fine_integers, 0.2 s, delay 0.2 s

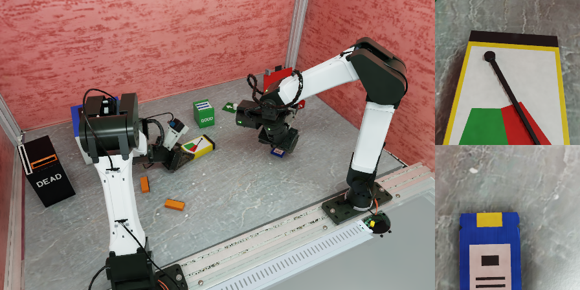R 249 -212 56, 25 -45 -86, -85 -53 3, 67. L 383 65 21, 23 -85 -48, -97 -26 -1, 60. Camera -322 261 701, 68 -30 -67, -41 -91 -1
24934,-21228,5647,24416,-13381,6549,6726,38322,6472,2104,17986,-13867,10749,6026

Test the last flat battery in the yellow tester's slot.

26528,-21341,2408,24813,-13238,6828,6822,38324,6471,2107,17983,-13856,10748,5123
